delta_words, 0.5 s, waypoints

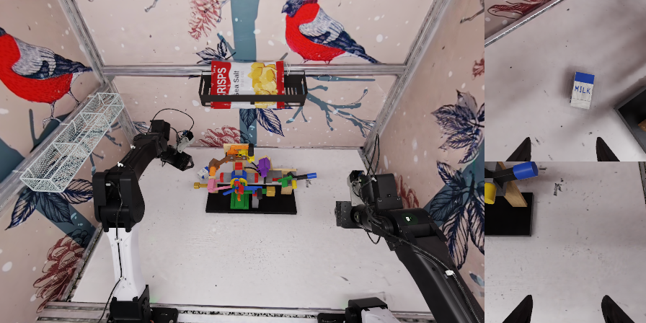R 293 588 359, 2 80 60, 100 0 -4, 59. L -246 685 663, 32 84 43, 82 -1 -58, 55. Camera 802, -1 72 70, 100 2 0

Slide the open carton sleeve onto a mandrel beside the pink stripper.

R right 0 open 1 L right 37 down 56 away 10 tipnear 1 cw 10 tipleft 3 open 1
